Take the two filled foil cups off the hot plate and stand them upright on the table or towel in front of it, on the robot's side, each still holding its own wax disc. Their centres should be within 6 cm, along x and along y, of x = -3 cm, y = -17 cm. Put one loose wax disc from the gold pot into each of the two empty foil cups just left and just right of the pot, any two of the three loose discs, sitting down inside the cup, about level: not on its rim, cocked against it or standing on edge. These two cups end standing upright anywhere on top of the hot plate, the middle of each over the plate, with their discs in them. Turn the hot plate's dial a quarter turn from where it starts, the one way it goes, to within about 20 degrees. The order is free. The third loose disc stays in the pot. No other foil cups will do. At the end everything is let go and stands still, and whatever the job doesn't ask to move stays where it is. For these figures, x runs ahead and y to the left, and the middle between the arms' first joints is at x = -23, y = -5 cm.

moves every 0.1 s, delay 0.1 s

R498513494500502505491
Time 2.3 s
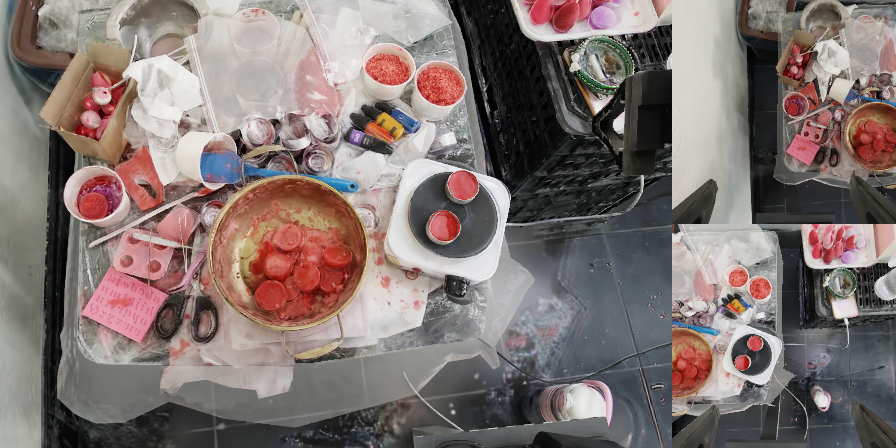C573 R565590306492587549599500516092 L428595289496587549599497514092

R496527487500505509491
R493533481501507514495
R492518483503506512500
R490517485504505514490
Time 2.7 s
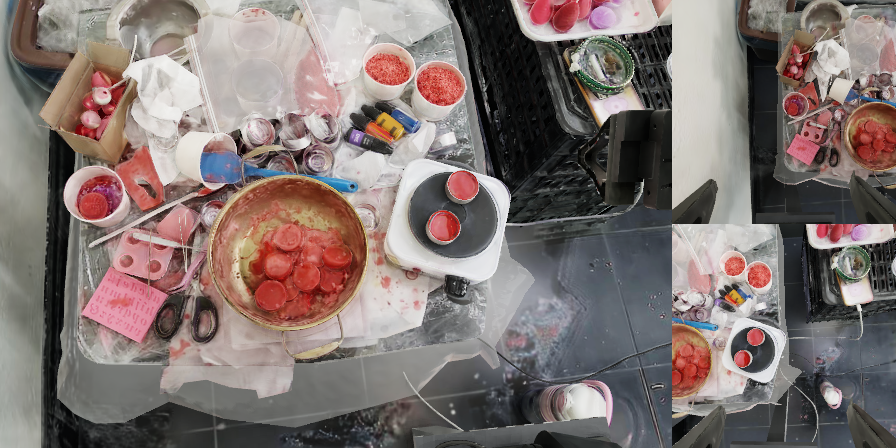C573 R566601302488588547599507511083 L428595289496587549599497514092

R488523487504506516491
R487531483502507518500
R488518488502505514500
R488517489503505514490
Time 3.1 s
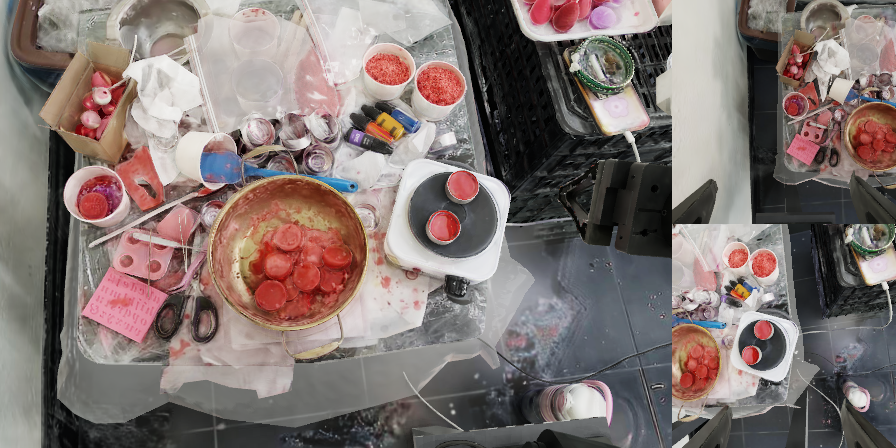C573 R565612297481585549598520505074 L428595289496587549599497514092

R488521489504505516490
R487530483503506518495
R488518489503504514500
R487517490503504514491
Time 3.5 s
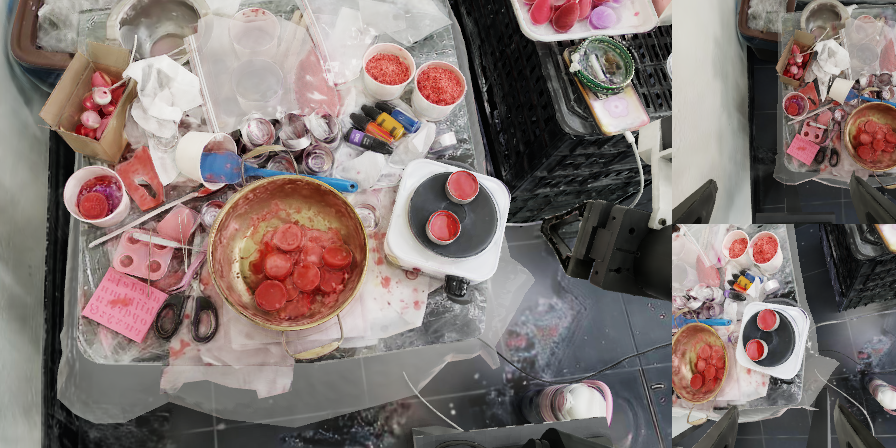C573 R563622292473582551595532499064 L428595289496587549599497514092

R488521491504505516491
R487530485503506518495
R488518490503504514500
R487517491503504514490
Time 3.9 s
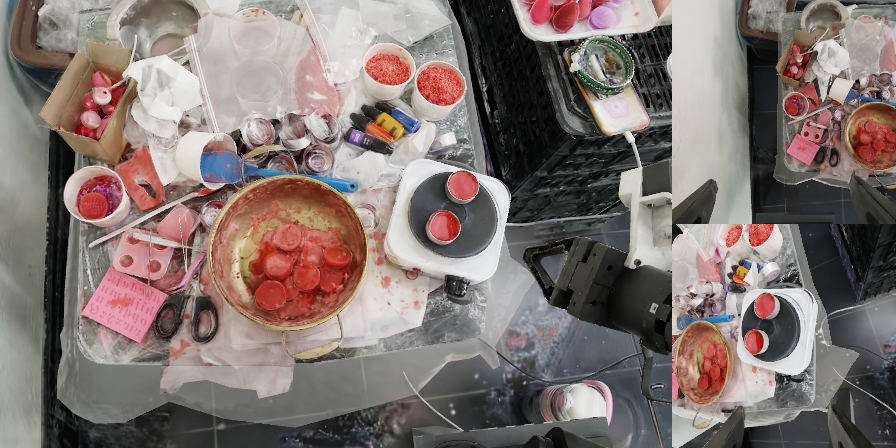C573 R562633287466577553590544493055 L428595289496587549599497514092

R488520491504505515491
R487530486503506518500
R489517492503504514500
R488515494504503514492
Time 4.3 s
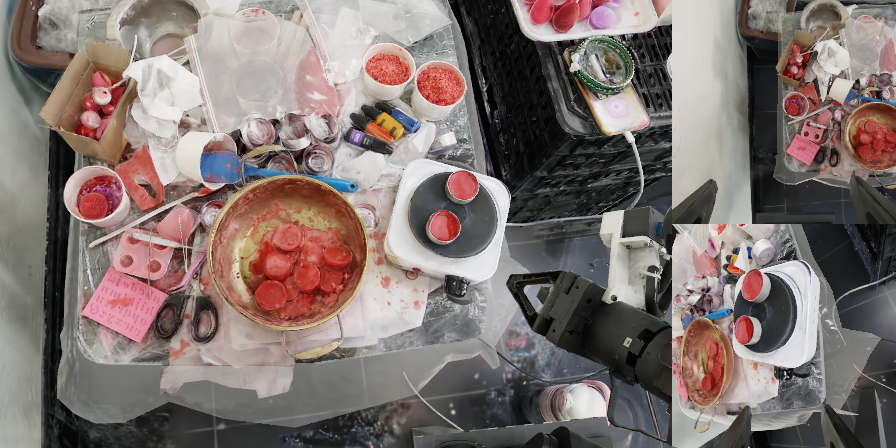C573 R560643282460573556582555487046 L428595289496587549599497514092

R488514497505503513492
R487519494504504514500
R489514496504503513500
R491508498504503510500
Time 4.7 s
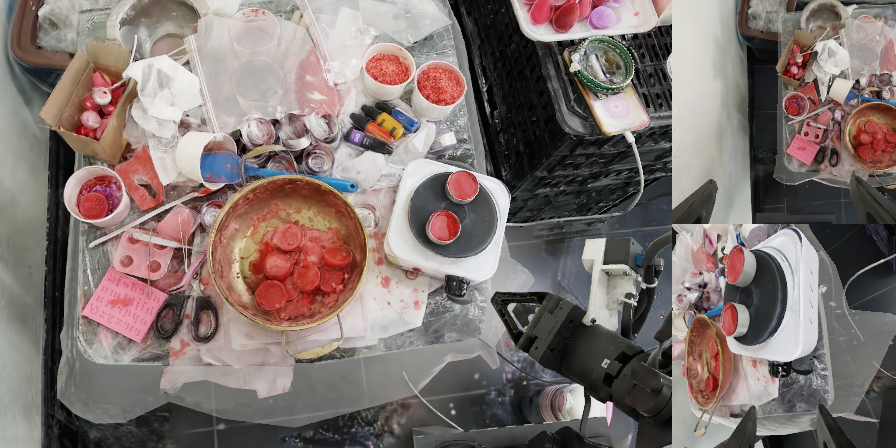C573 R558652279455567559575564484039 L428595289496587549599497514092

R491503503504501507500
R490501507503500505500
R490500508502500504500
R489501505501500504500
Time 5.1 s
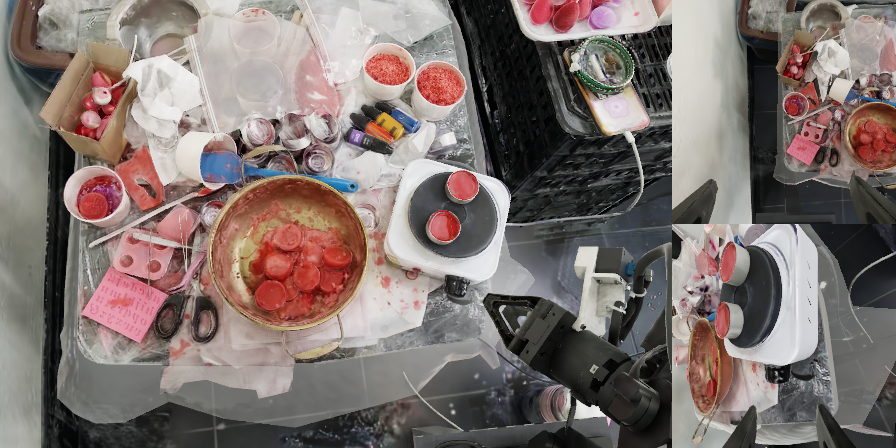C573 R557655280454563562572567486039 L428595289496587549599497514092

R491503504500500503500
R492503505
R493504505
R495504503
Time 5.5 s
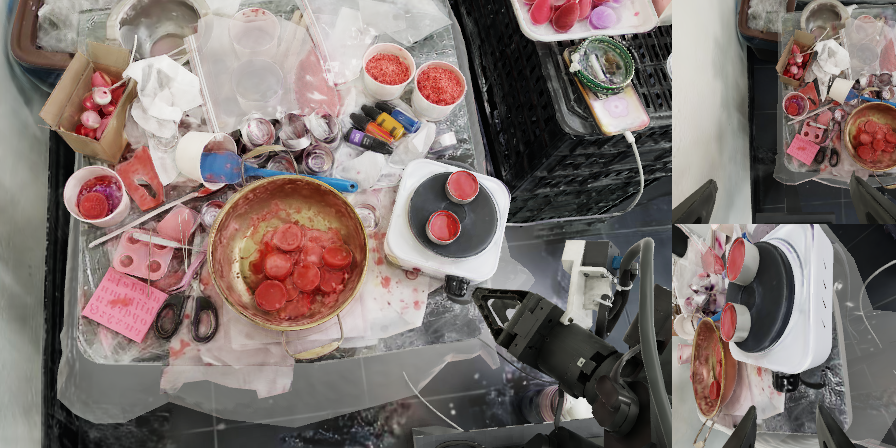C573 R554655282452561563572569488039 L428595289496587549599497514092

R497503500498502502500
R498501500
hold
R498498501
